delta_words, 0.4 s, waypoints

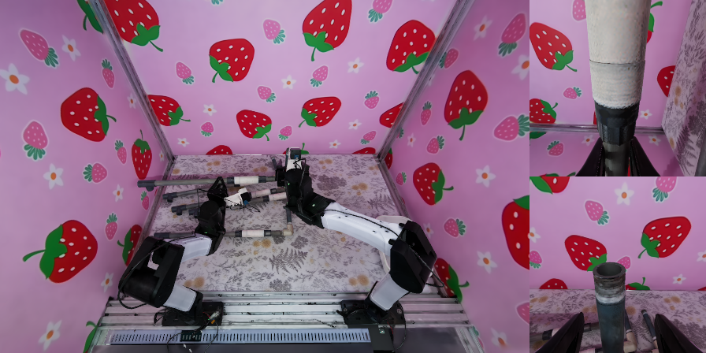R 81 588 554, -2 11 99, 100 3 2, 67. L -183 678 542, -3 -4 100, -1 100 4, 22. Camera 894, -1 77 64, 100 2 0

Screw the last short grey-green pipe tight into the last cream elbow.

R left 7 down 1 away 2 tipaway 1 ccw 25 tipleft 2 open 1 L left 1 tipaway 0 close 22
